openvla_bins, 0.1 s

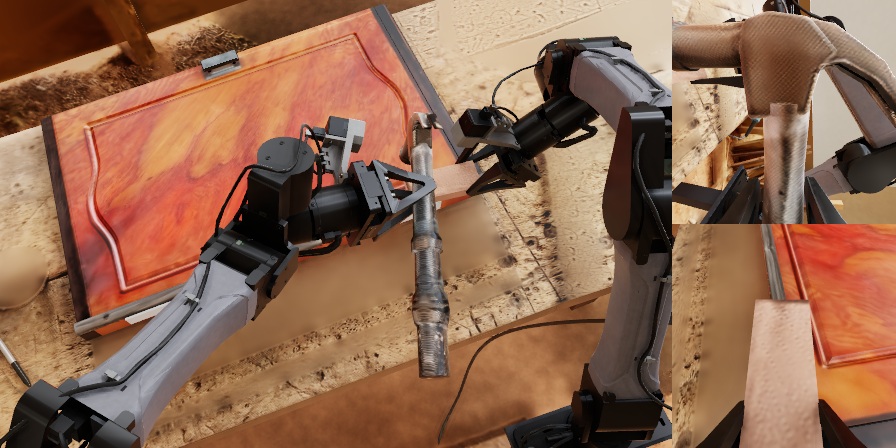R 200 -73 882, -69 48 54, -19 -84 50, 48. L 99 -38 699, 93 -20 30, 20 -41 -89, 33. Camera 858, -7 -43 -90

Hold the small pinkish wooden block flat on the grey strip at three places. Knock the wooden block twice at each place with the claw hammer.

130 133 124 130 131 132 12 121 132 126 133 121 138 0
